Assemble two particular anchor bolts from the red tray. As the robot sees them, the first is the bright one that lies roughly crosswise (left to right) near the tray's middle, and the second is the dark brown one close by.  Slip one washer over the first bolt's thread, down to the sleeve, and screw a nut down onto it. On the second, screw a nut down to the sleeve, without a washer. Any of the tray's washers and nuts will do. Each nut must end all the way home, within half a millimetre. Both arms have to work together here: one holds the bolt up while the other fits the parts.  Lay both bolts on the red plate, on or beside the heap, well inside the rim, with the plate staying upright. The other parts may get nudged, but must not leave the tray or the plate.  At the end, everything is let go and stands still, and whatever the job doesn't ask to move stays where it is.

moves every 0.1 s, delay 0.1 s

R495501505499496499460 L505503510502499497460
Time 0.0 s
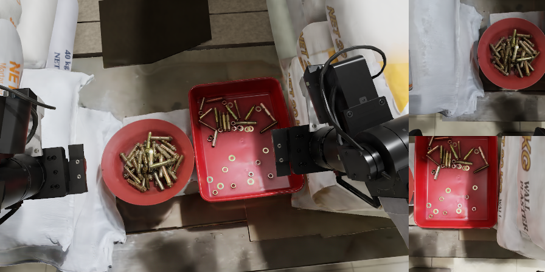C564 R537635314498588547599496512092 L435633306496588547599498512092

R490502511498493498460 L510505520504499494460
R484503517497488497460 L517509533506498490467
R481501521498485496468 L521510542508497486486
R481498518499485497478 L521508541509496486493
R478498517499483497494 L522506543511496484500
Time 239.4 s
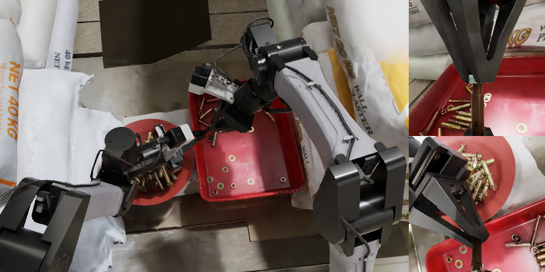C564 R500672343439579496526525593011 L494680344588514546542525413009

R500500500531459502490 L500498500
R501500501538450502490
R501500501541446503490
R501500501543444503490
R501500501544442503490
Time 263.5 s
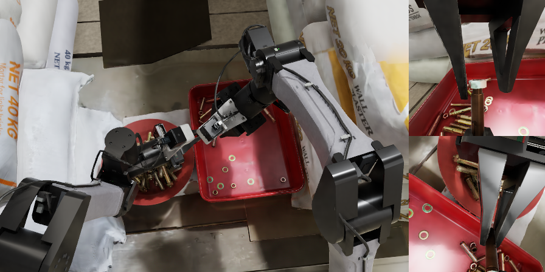C564 R500675345442581492439464571035 L494679344588512546542527413009

R493488498501499507500
R494488498501500506500
R495489498501500505500
R497491499501500504500
R498492500
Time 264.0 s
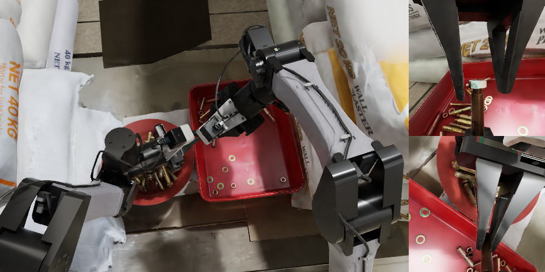C564 R499674344439579491440462570035 L494679344588512546542526413009

R500493500
R500494500
R501495500
R500496500
R500498501
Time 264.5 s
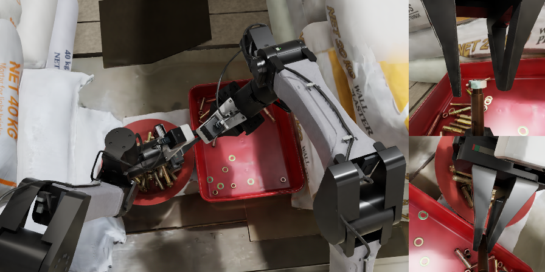C564 R498672344438578491440460570035 L494679344588512546542526413009

hold
R500502501
R500502501
hold
hold
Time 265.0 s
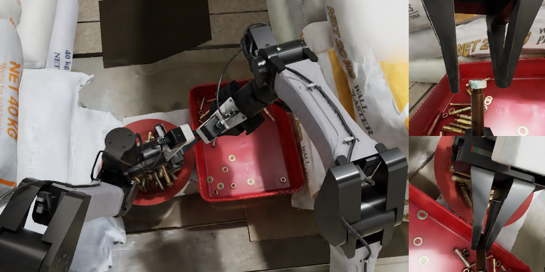C564 R498671344437577491441459569035 L494679344588512546542526413009

hold
R500501501500500499466
R499500501500500499466
R499500501500500499487
R500500500499500499490
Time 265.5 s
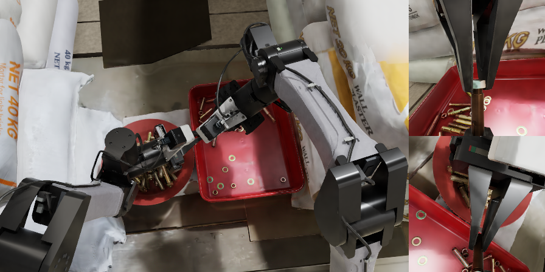C564 R498671344437577492441459569011 L494679344588512545541526413009

R500500501486519498490
R500500501472538496490
R500500501460553496490
R500500502454562495490
R500500502451566495490
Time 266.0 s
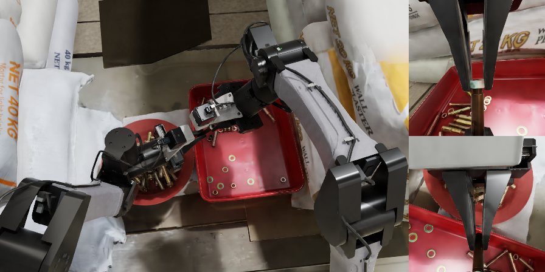C564 R499672344437577494465480592011 L494679344588512546541526413009

R499500502449568495490
R500501503448569495490
R500501503448569495490
R500501503448570494490
R500501504448570494490
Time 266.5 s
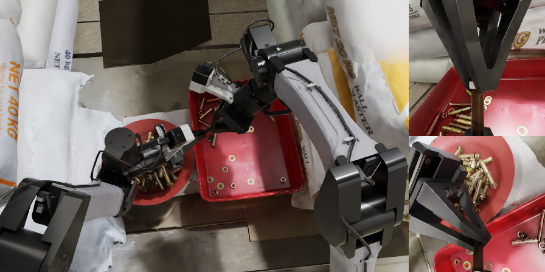C564 R499672342439579496534531589011 L494679344588512546542526413009

R501502504448570494490
R501502504448570494490
R502502504448570494490
R502503504448570494490
R502503504448570494490
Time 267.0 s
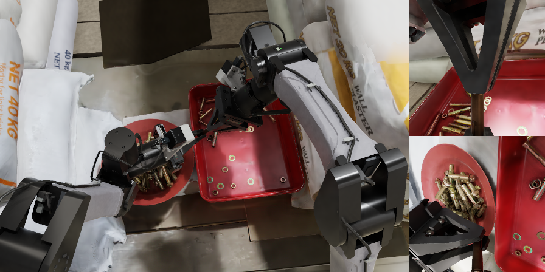C564 R498671340443582495582557498011 L494679344588512546542526413009

R503504504448570494490
R503504504448570494490
R503504503448570494490
R503504503448570493490
R503505503447570493490
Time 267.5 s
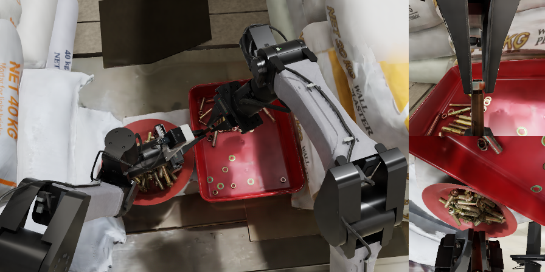C564 R496670340444582491547523415011 L494679344588512546542526413009

R504505502461552494490
R504505502475533496490
R504505502486519497490
R504505502492511497490
R504505502495507497490
